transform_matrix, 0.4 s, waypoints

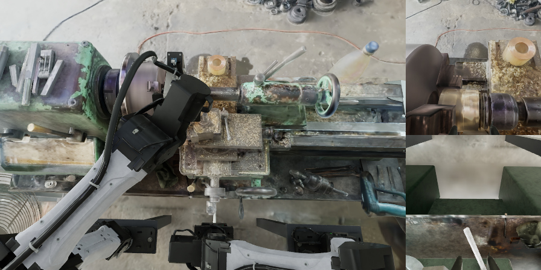R 35 34 971, 16 1 -99, 0 100 1, 19. L 365 122 1192, 77 1 -64, 1 -100 -1, 24. Camera 102 52 1722, 28 2 -96, 2 -100 -2
right matrix: -0.987 -0.003 0.164 0.035 -0.001 1.000 0.013 0.034 -0.164 0.013 -0.986 0.971; gripper: 0.019
left matrix: 0.643 0.006 0.765 0.365 -0.002 -1.000 0.009 0.122 0.765 -0.007 -0.643 1.192; gripper: 0.024

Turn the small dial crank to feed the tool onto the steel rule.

right matrix: -0.985 0.005 0.171 0.037 0.032 0.987 0.159 0.079 -0.168 0.162 -0.972 0.998; gripper: 0.015
left gripper: 0.020
